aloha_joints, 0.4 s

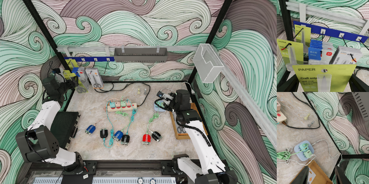R joints 6 63 59 -28 -6 -53, 347 -246 276, 83 20 -52, 54 -53 65, 46. L joints 17 87 71 4 17 -8, 484 401 322, 98 -1 -22, 4 -98 20, 83. Camera -108 -69 883, 64 1 -77, 0 -100 -1
[0.289, 1.524, 1.235, 0.069, 0.296, -0.132, 0.86, 0.112, 1.093, 1.030, -0.490, -0.101, -0.933, 0.48]

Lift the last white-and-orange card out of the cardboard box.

[0.412, 1.606, 1.184, 0.221, 0.444, 0.052, 0.81, 0.021, 1.167, 1.125, -0.729, -0.094, -0.836, 0.48]
